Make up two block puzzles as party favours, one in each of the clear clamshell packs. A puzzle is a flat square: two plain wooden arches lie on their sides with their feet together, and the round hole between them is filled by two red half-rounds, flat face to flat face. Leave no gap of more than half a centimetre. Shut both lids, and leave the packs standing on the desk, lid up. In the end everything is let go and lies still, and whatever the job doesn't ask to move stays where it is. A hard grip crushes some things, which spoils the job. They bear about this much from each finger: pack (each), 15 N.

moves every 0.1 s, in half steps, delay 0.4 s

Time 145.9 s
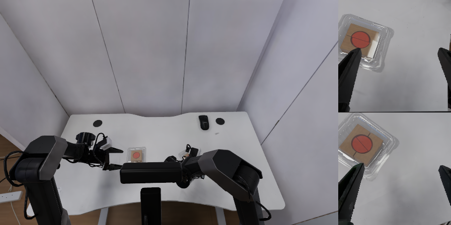C549 R531692336544565562589480458087 L443691341585551516531477408088

R499494503
R499496503
hold
hold
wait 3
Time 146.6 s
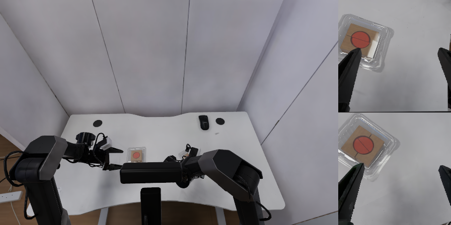C549 R532692336544565562589480458087 L443691341585551516531477408088

hold
hold
hold
hold
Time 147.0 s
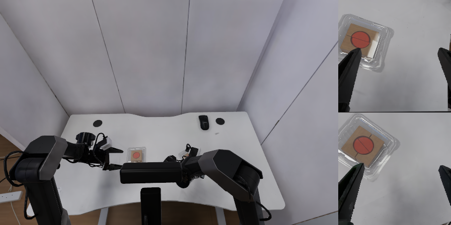C549 R532692336544565562589480458087 L443691341585551516531477408088

hold
hold
hold
hold
